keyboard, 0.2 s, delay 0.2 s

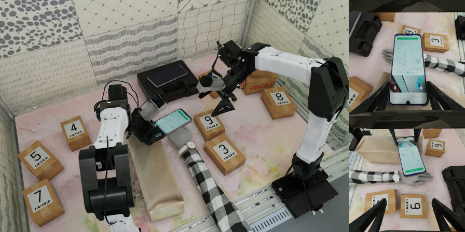R 120 728 628, -64 72 -28, -40 1 92, 91. L -62 755 542, 57 74 35, 59 -8 -80, 74. Camera 909, 0 78 62, 100 0 0

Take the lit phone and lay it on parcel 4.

R> s1 L> a47 r1 w3 q13 x40
